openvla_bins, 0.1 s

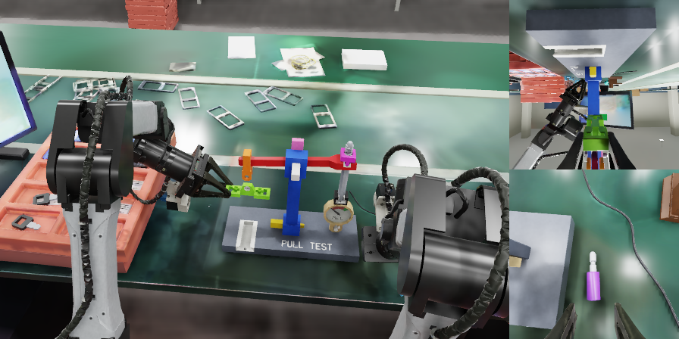R 248 156 893, 0 23 97, 100 1 0, 37. L -58 39 893, 86 44 26, 11 -65 75, 24. Camera 730, 0 -76 -64

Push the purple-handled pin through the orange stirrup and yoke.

128 131 130 126 127 129 103 128 128 128 128 128 128 0
